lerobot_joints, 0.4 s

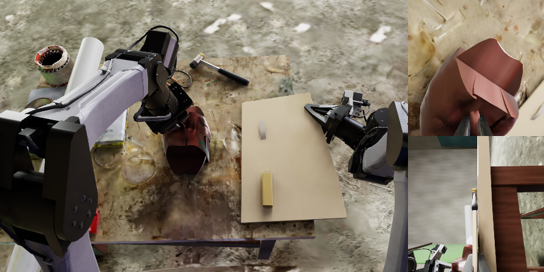R joints -13 153 71 80 -64 88, 519 -193 7, 64 76 -1, -2 0 -100, 4. L joints -12 110 87 -50 5 -51, 417 130 96, 25 -13 -96, 58 -77 26, 10. Camera -9 1 701, 54 9 -84, 5 -100 -8
{"right_j1.pos": -12.9, "right_j2.pos": 153.1, "right_j3.pos": 71.3, "right_j4.pos": 79.7, "right_j5.pos": -63.7, "right_j6.pos": 87.9, "right_grip.pos": 5, "left_j1.pos": -11.9, "left_j2.pos": 110.4, "left_j3.pos": 86.7, "left_j4.pos": -49.7, "left_j5.pos": 4.9, "left_j6.pos": -50.5, "left_grip.pos": 10}

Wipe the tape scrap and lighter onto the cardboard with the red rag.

{"right_j1.pos": -12.7, "right_j2.pos": 154.4, "right_j3.pos": 71.8, "right_j4.pos": 81.1, "right_j5.pos": -63.1, "right_j6.pos": 88.7, "right_grip.pos": 0, "left_j1.pos": -11.8, "left_j2.pos": 109.6, "left_j3.pos": 86.6, "left_j4.pos": -49.9, "left_j5.pos": 5.1, "left_j6.pos": -50.8, "left_grip.pos": 0}
